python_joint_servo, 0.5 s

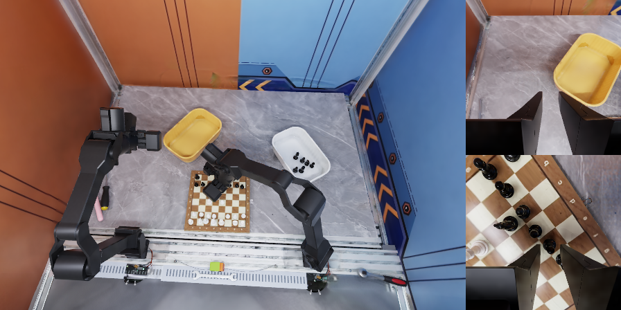R joints 53 115 83 -48 0 0, 250 21 41, 10 14 -99, 80 -60 0, 21. L joints 0 68 67 -47 0 0, 327 304 235, 67 0 -75, 0 -100 0, 17. Camera -105 -19 940, 47 1 -88, 5 -100 1
right.servo_j([0.920, 2.007, 1.451, -0.843, -0.001, -0.006])
right.gripper.move(0.021)
left.servo_j([-0.008, 1.188, 1.164, -0.818, -0.004, -0.005])
left.gripper.move(0.017)

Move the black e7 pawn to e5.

right.servo_j([0.920, 2.010, 1.449, -0.837, -0.001, -0.006])
right.gripper.move(0.000)
